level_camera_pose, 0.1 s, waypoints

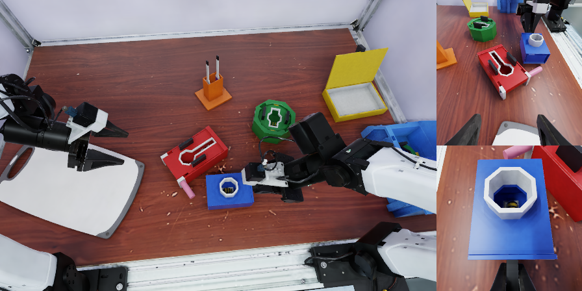R 99 572 173, -65 76 -4, -8 -2 100, 10. L -211 489 237, 88 48 2, 4 -5 -100, 63. Camera 617, 0 90 44, 100 0 0
R525643293435576496492498600010 L447622309588548502504495400063

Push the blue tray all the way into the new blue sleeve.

R525647293436577495491499600000 L447622309588548502505495400063
